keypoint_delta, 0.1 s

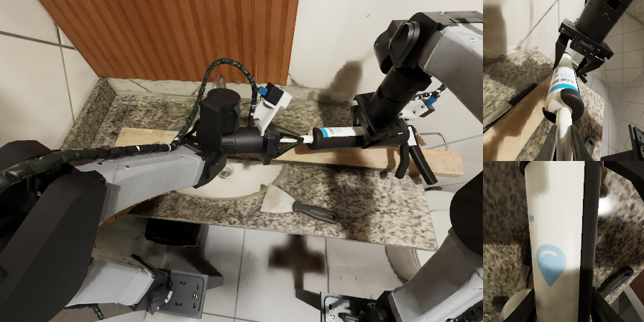R 251 456 290, -3 100 -2, 18 -1 -98, 49. L 93 420 265, 95 27 16, 27 -46 -84, 14. Camera 584, -6 89 45, 100 6 0

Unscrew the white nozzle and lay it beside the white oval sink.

R500500500504499458489501542 L488497498498501513504499479
